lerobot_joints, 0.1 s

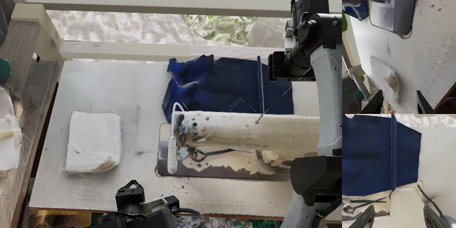R joints 0 121 134 -88 7 0, 444 -247 234, 26 -12 -96, -3 -99 12, 69. L joints -67 50 26 -52 -41 19, 157 138 87, 67 9 -74, -73 -12 -67, 48. Camera 48 35 822, 42 2 -91, 4 -100 0
{"right_j1.pos": 0.5, "right_j2.pos": 121.4, "right_j3.pos": 134.5, "right_j4.pos": -88.3, "right_j5.pos": 7.2, "right_j6.pos": 0.5, "right_grip.pos": 74, "left_j1.pos": -67.3, "left_j2.pos": 49.8, "left_j3.pos": 25.5, "left_j4.pos": -52.1, "left_j5.pos": -40.6, "left_j6.pos": 19.1, "left_grip.pos": 51}

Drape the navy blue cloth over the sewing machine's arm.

{"right_j1.pos": 2.2, "right_j2.pos": 126.5, "right_j3.pos": 135.1, "right_j4.pos": -86.4, "right_j5.pos": 10.6, "right_j6.pos": 2.5, "right_grip.pos": 73, "left_j1.pos": -67.3, "left_j2.pos": 49.0, "left_j3.pos": 25.0, "left_j4.pos": -53.1, "left_j5.pos": -40.1, "left_j6.pos": 19.8, "left_grip.pos": 51}
